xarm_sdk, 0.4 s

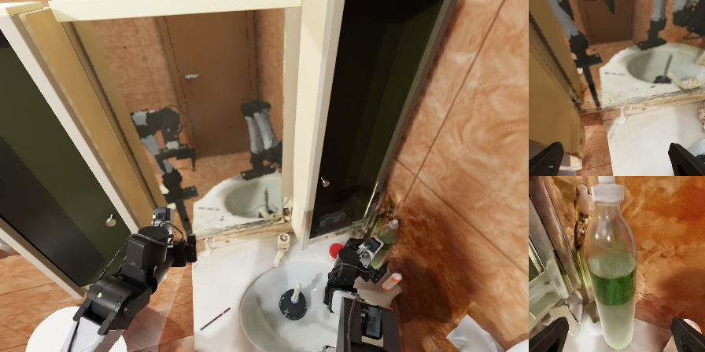R 305 -424 150, 54 -82 -17, -84 -55 0, 90. L 280 176 316, 84 1 -54, 0 -100 -1, 92. Camera -69 -60 895, 71 -1 -71, -3 -100 -1
right.set_servo_cartesian([305.3, -424.2, 149.9, 178.6, -79.9, -55.4])
right.set_gripper_position(830)
left.set_servo_cartesian([279.6, 175.8, 316.4, -178.5, -57.0, -1.1])
left.set_gripper_position(850)

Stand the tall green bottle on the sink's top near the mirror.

right.set_servo_cartesian([309.8, -424.9, 159.4, 176.5, -82.2, -53.8])
right.set_gripper_position(832)
